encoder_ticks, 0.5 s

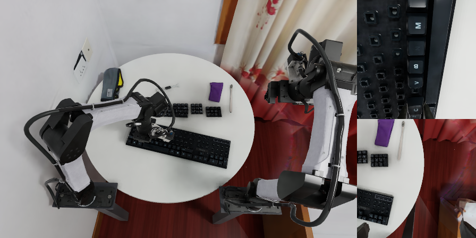R joints -13 78 98 -85 -6 -12, 272 -354 310, 44 2 -90, 1 -100 -2, 92. L joints -41 104 68 -56 0 59, 234 105 48, -2 2 -100, -98 18 2, 15. Camera -149 -24 869, 51 0 -86, 3 -100 2
1895,2932,3162,1080,1974,1912,92,1577,3230,2819,1415,2053,2723,15

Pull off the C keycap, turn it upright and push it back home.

1895,2932,3162,1080,1974,1912,92,1572,3232,2815,1420,2053,2720,9
